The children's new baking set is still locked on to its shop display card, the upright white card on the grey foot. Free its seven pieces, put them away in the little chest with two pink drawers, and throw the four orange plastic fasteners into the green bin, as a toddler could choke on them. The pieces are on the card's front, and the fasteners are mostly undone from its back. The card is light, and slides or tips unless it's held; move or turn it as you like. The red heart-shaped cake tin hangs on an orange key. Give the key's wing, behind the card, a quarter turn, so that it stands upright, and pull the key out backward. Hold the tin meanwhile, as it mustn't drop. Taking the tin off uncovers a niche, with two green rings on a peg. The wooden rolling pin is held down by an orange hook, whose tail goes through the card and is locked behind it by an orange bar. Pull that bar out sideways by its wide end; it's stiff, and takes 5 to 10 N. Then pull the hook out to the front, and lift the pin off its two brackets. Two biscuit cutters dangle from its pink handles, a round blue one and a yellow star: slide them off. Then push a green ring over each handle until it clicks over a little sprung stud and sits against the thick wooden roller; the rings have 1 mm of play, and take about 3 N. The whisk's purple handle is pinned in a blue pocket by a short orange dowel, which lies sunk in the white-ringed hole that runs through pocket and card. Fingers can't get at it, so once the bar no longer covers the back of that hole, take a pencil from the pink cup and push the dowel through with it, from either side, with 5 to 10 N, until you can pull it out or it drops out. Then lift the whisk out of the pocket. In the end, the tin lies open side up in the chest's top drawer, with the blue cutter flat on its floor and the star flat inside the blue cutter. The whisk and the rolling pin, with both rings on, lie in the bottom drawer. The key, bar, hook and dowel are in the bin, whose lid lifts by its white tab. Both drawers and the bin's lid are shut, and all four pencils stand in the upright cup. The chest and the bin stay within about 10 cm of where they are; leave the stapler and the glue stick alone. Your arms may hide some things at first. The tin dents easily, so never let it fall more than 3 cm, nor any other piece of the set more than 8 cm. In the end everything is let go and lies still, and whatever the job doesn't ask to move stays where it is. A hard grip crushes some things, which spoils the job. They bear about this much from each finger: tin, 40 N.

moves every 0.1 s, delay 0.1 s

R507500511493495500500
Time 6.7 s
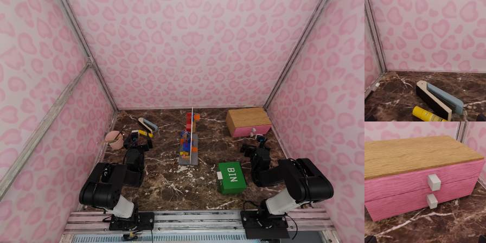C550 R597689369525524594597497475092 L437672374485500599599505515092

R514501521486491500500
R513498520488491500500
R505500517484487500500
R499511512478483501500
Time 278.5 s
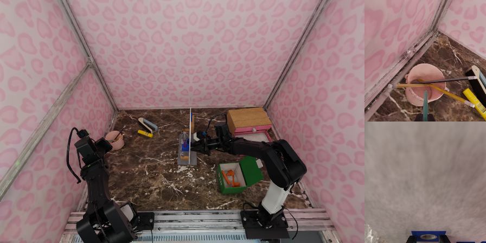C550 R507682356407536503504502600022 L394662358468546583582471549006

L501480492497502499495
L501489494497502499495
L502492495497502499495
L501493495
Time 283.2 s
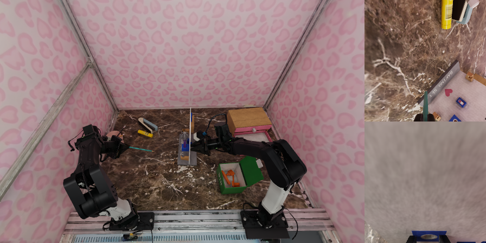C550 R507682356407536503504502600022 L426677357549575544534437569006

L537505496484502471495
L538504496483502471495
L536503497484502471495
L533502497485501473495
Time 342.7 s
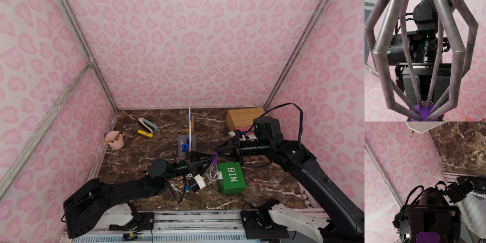C550 R527630322410541514532585457018 L526626313592463509537582457017

R500500499500500500489
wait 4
L500499500500500499522
L500499500500500499522
L500500500500500499516
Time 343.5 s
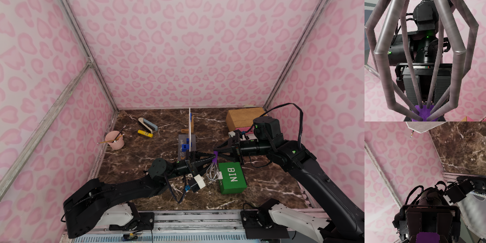C550 R527630322410541514532585457018 L526626313592463509537582458030

hold
L501502501
L500502501
L486508500
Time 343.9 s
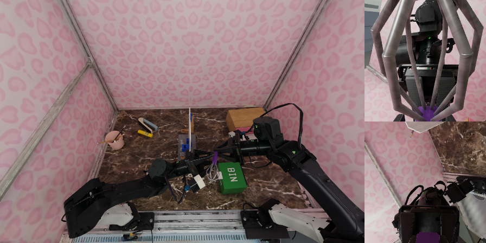C550 R527630322410541514532585457018 L526625313592462509538582458038

L473513498
L473513497
L468509492
L466509490501503499500
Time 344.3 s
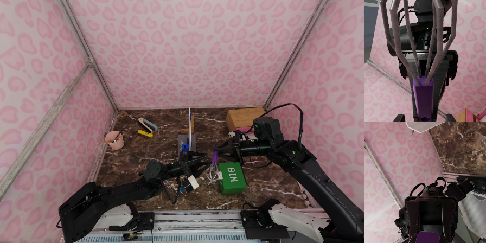C550 R527630322410541514532585457018 L520629314592463512538582458038

L472510491500503500500
R508504513498504499490 L484504491500504500500
R516509525496508498490 L495501492500505500500
R522514535495512497490 L498503495499503501500
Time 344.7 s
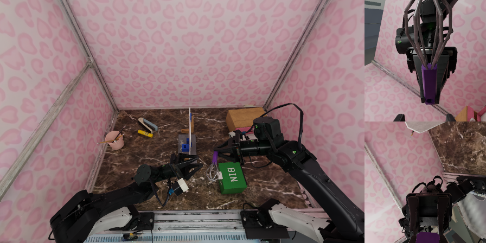C550 R528630323410541516531584456018 L513631313592462511539583459038

R516511526496508497490 L498503496
R516511523496506497490 L499503496
R520512525496507496490 L499503497
R526514532495510495490 L500504498
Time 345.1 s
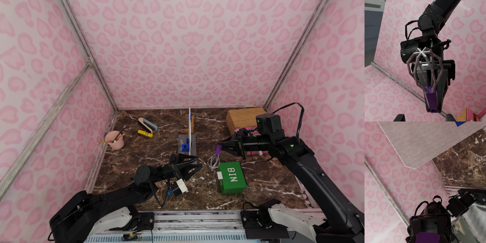C550 R534635332415546524528580447018 L512631312592461510539583459038

R519508524497507497490 L500504500
R519508522498506496490 L501503500
R523509523498507495490
R529513530496510493490
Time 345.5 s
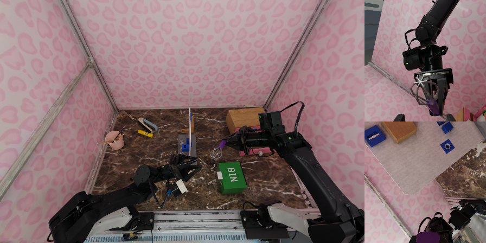C550 R541640340419551529526575439018 L512632311592463509538582458038

R523511524497508494490
R523513521496507493490
R527514521496508492490
R533517526495510491490
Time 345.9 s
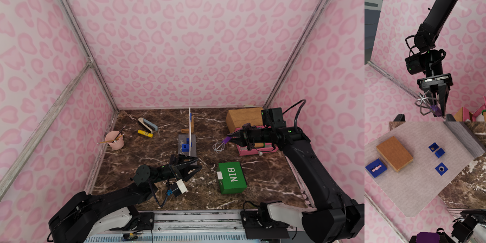C550 R548644347426557534523570433018 L512632312592463509537582457038

R526514521496507493490
R526515519495506492490
R529516519495507491490
R536519522494509489490
